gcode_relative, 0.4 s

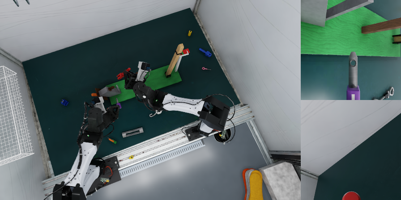R 389 -1 221, 94 27 -22, 2 -67 -74, 16. L 261 105 114, 49 -64 -59, 0 -68 73, 10. Camera 9 12 1093, 23 -8 -97, -34 -94 0

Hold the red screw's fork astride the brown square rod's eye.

T1 G91 G1 X-8.9 Y6.4 Z-26.2 A1.6 B1.4 C-0.1 S0.0
T2 G91 G1 X0.0 Y0.0 Z0.0 A0.0 B0.0 C0.0 S0.0
